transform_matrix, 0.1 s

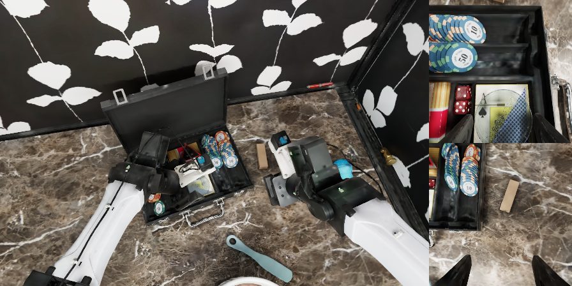R 434 -212 114, 51 9 -85, 18 -98 0, 70. L 485 -8 34, 9 -60 -80, -99 -17 2, 69. Camera 211 -9 766, 47 -9 -88, -19 -98 0
right matrix: 0.837 0.185 0.515 0.434 0.159 -0.983 0.094 -0.212 0.523 0.003 -0.852 0.114; gripper: 0.070
left matrix: 0.148 -0.985 0.086 0.485 -0.785 -0.170 -0.596 -0.008 0.602 0.020 -0.798 0.034; gripper: 0.069

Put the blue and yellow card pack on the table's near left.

right matrix: 0.837 0.185 0.514 0.434 0.159 -0.983 0.095 -0.212 0.523 0.002 -0.852 0.114
left matrix: 0.142 -0.985 0.094 0.486 -0.784 -0.170 -0.597 -0.010 0.604 0.011 -0.797 0.029; gripper: 0.068
